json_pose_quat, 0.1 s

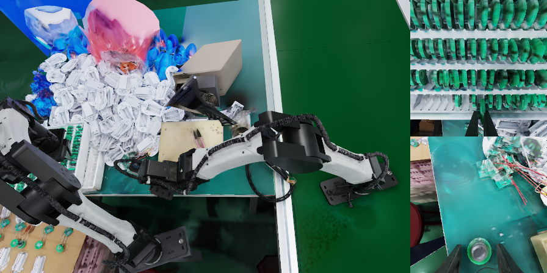R 192 249 16, 35 52 -78, 83 -56 0, 41. L 331 493 110, 2 8 -100, 98 -22 1, 7. Camera -105 58 755, 48 1 -88, -27 -95 -15
{"right": {"position": [0.192, 0.249, 0.016], "rotation": [0.155, -0.832, -0.444, -0.295], "gripper": 0.041}, "left": {"position": [0.331, 0.493, 0.110], "rotation": [0.025, -0.779, -0.626, -0.036], "gripper": 0.007}}

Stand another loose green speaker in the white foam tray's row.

{"right": {"rotation": [0.155, -0.832, -0.444, -0.296], "gripper": 0.042}, "left": {"position": [0.331, 0.494, 0.105], "rotation": [0.028, -0.779, -0.626, -0.028], "gripper": 0.001}}
